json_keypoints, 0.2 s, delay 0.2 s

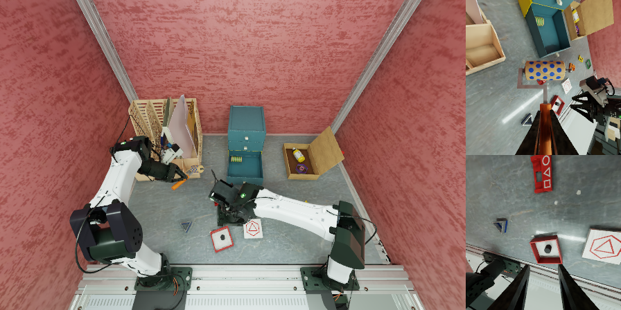R 174 80 115, 3 28 -96, 7 -96 -28, 41. L 317 252 199, 14 -67 -73, -37 -72 59, 16. Camera -47 59 799, 63 -1 -78, 0 -100 1
{"right": {"points": [171.0, 46.5, 230.1, 172.0, 109.4, 123.6, 176.3, 51.2, 106.6]}, "left": {"points": [300.2, 331.8, 286.3, 310.5, 238.8, 209.0, 323.8, 264.4, 188.2]}}

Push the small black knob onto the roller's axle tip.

{"right": {"points": [135.7, 81.3, 212.6, 129.8, 113.6, 93.4, 142.8, 54.8, 92.0]}, "left": {"points": [302.7, 330.8, 283.1, 313.6, 242.0, 202.5, 320.9, 256.2, 190.4]}}
